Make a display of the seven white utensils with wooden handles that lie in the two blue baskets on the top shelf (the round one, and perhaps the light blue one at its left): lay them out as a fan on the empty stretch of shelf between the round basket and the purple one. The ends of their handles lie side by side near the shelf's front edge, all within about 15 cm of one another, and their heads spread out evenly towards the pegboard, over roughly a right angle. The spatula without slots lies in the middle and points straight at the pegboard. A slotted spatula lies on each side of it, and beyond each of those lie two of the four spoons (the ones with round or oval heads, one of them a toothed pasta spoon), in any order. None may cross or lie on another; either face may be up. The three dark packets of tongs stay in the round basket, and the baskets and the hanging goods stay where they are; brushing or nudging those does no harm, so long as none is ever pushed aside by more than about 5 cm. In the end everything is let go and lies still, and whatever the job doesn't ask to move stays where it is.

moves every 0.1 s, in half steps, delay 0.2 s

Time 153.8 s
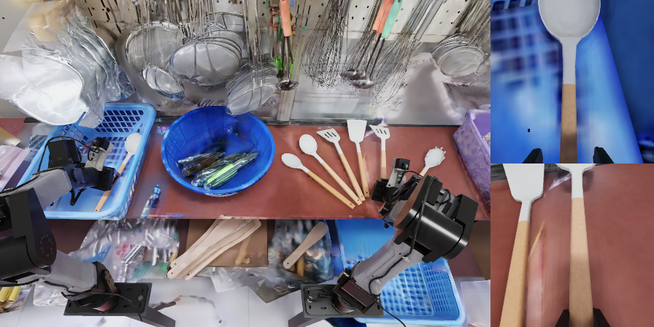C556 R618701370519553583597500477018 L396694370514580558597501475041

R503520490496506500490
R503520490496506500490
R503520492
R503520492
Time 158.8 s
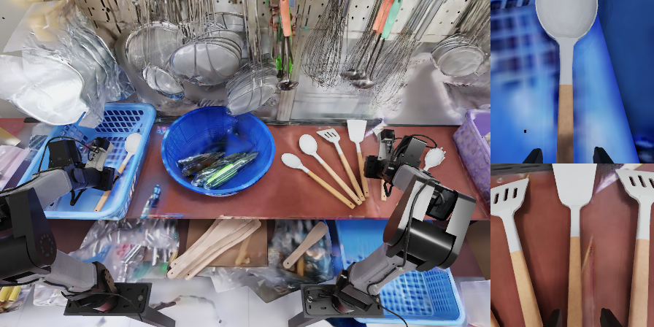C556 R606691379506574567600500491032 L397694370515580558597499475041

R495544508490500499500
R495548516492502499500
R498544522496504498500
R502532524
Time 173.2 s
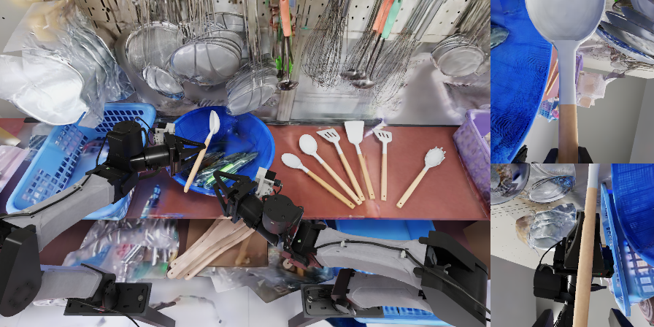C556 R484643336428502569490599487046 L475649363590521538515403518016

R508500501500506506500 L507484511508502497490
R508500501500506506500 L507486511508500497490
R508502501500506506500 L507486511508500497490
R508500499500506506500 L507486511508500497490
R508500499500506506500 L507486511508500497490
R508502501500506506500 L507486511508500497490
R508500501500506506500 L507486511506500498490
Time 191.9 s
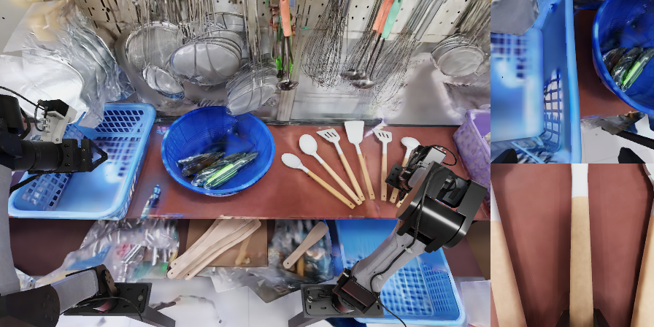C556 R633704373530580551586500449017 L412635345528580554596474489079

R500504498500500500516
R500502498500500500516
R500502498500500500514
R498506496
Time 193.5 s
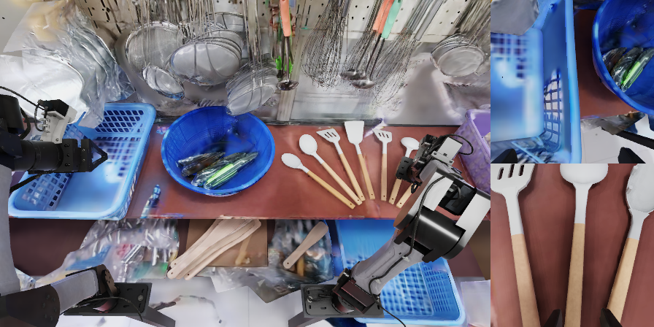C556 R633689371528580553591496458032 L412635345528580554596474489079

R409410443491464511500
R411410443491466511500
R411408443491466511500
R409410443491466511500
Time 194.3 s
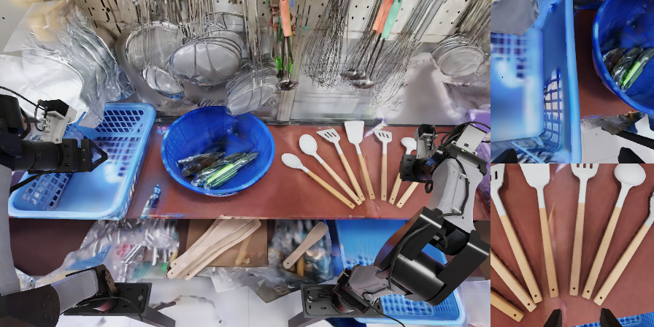C556 R615665357513584553599495485032 L412635345528580554596474489079

R426448454493476513500
R439466467495482512500
R450480476497488512500
R458480481499490510500
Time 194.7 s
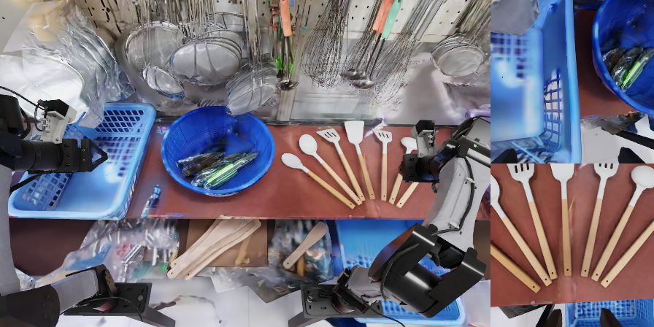C556 R609657352507586551600495495032 L412635345528580554596474489079

R461478485501492510500
R463478487501492508500
R465476487501494508500
R465476487501494508500
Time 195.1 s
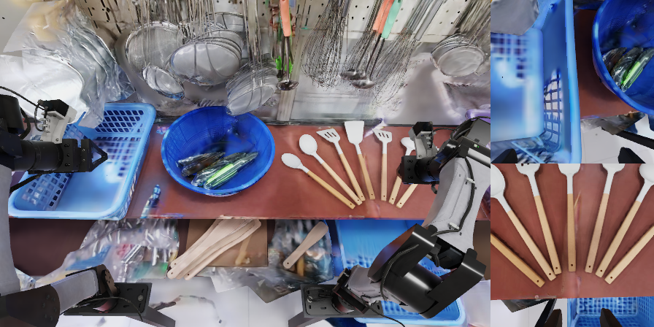C556 R608657351505587550600496497032 L412635345528580554596474489079

R465476487501494508500
R465476489503494508500
R465476489503494508500
R469478490503494508500
R471480490500494506500
R473482492500494506500
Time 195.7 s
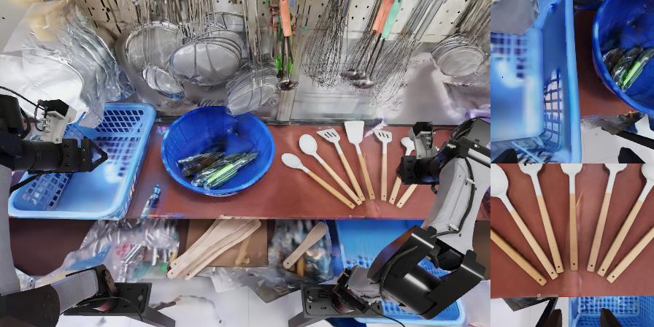C556 R607657350504587550600497498032 L412635345528580554596474489079

R473482492500494506500
R473484492500494506500
R473484492500496506500
R473484492500496506500
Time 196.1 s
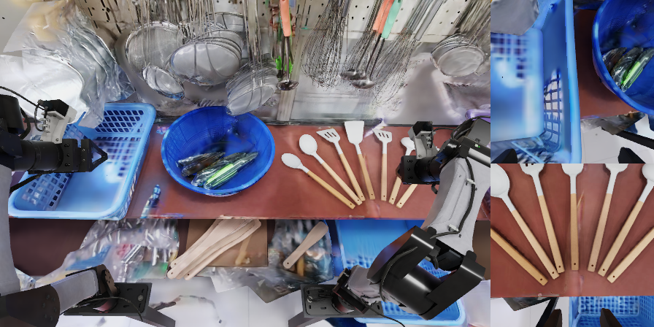C556 R607656350503587550600497498032 L412635345528580554596474489079

R473484492500496506500
R475484492500496506500
R475484492500496506500
R479486492500496506500
R481488493500496506500
R481488493
R483488493
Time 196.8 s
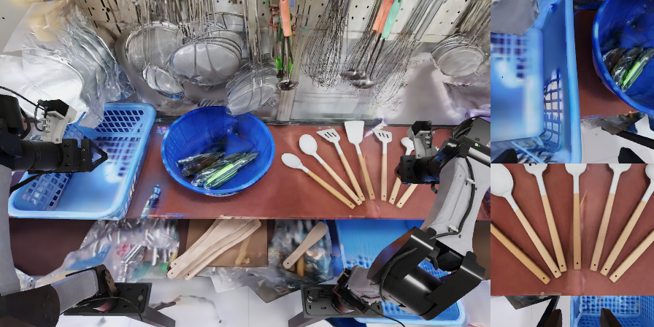C556 R606656350502587550600498499032 L412635345528580554596474489079

R483490493
R483490493
R486490495
R486490495
R486490495
R486490495
R486490495
R488490495
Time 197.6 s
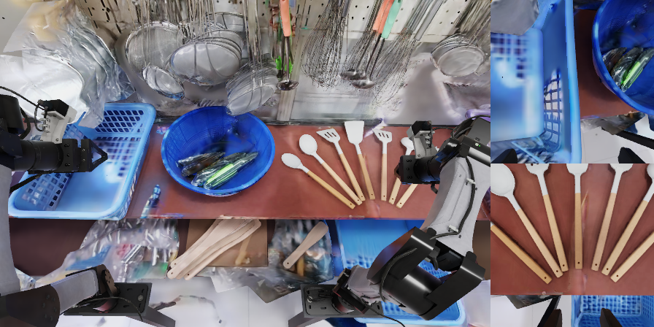C556 R605656350502587550600499499032 L412635345528580554596474489079

R490492495
R492496497
R494498498
hold
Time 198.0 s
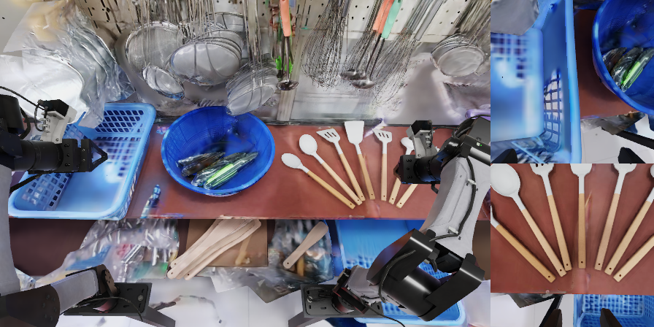C556 R604654349500587550600500500032 L412635345528580554596474489079

hold
hold
hold
hold
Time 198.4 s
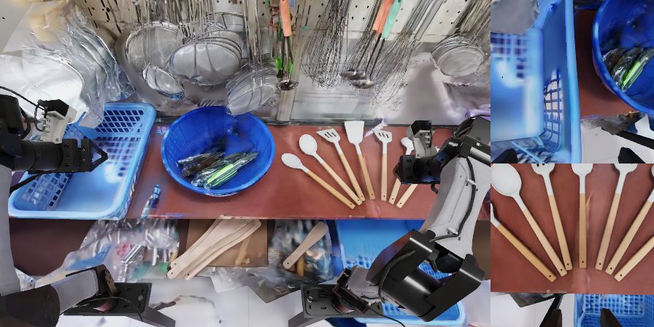C556 R604654349500587550600500500032 L412635345528580554596474489079

hold
hold
hold
hold
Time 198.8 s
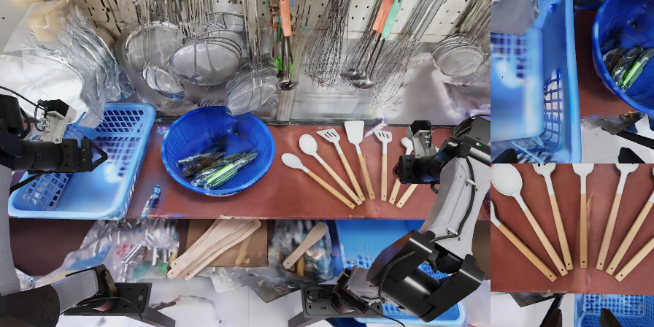C556 R603654349500587550600500501032 L412635345528580554596474489079

hold
hold
hold
hold
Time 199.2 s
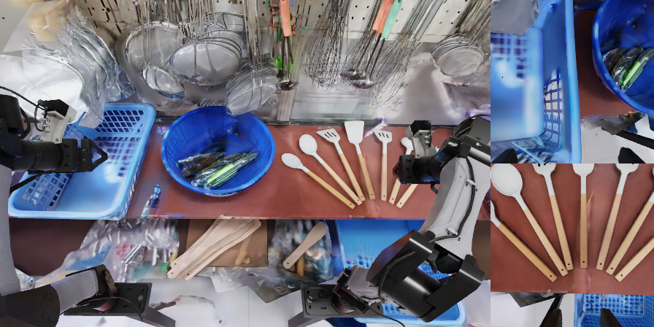C556 R603654349499587550600500501032 L412635345528580554596474489079

done
